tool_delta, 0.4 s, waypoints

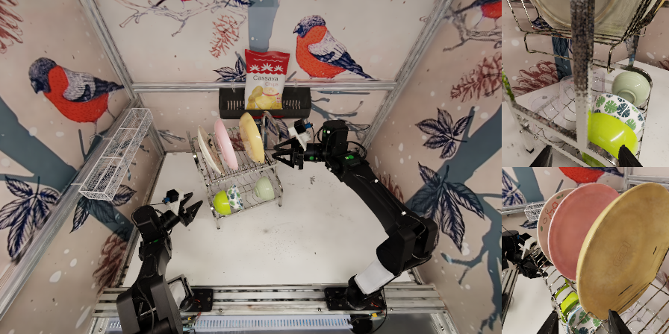R 84 509 487, -97 16 19, 21 13 97, 37. L -217 686 410, 63 9 77, 77 -1 -63, 51. Camera 898, 0 77 64, 100 1 0

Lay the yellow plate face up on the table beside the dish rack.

R503495551500498503499 L499496550502500500501
